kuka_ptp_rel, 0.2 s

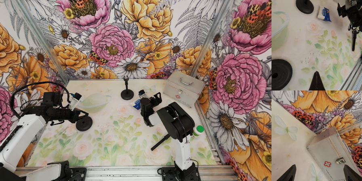R joints 29 118 50 53 56 -43, 460 -210 115, 87 -47 -14, -17 -55 82, 86. L joints 5 70 56 -53 40 23, 269 222 193, 36 -62 -70, -53 -75 39, 0. Camera -68 -61 797, 65 -1 -76, -1 -100 0

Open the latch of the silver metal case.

R: PTP_REL {A1 -3.55, A2 -1.44, A3 -2.91, A4 2.00, A5 -3.59, A6 -5.91}
R: GRIP(92.2)
